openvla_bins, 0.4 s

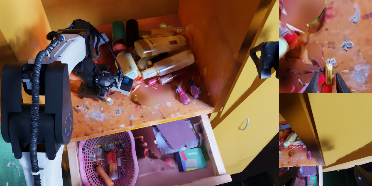R 280 -88 553, -17 -34 92, 98 -14 13, 94. L -106 3 819, 26 49 83, -24 87 -44, 30. Camera 705, 0 -57 -82

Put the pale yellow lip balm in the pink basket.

128 128 128 128 128 128 255 128 131 134 129 130 126 80
